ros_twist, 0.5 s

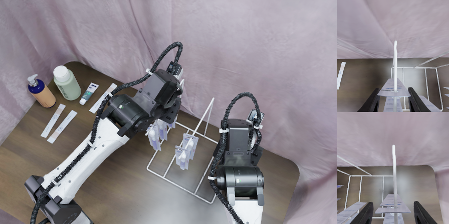R 391 -88 293, 65 -2 -76, -2 -100 1, 56. L 418 139 298, 65 -1 -76, -1 -100 0, 41. Camera 64 -43 1063, 38 20 -91, 46 -89 0

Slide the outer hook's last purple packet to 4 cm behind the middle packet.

right_twist: {linear: {x: 0.021, y: 0.002, z: 0.070}, angular: {x: 0.03, y: -0.13, z: 0.01}}
right_gripper: {position: 0.078}
left_twist: {linear: {x: -0.006, y: 0.000, z: 0.008}, angular: {x: 0.00, y: 0.01, z: 0.00}}
left_gripper: {position: 0.035}
